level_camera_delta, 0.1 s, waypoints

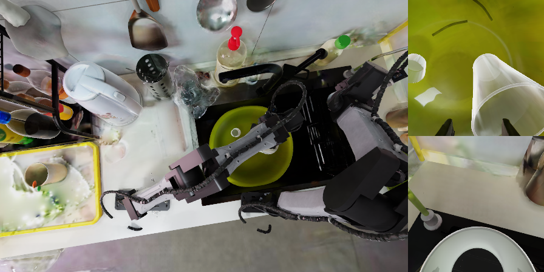R 519 594 228, 77 55 34, 41 -2 -91, 71. L 212 719 84, 16 99 0, 92 -15 -35, 44. Camera 873, -2 99 13, 100 2 0

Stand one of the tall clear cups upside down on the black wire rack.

R501500501501501500460 L500529499499500501500
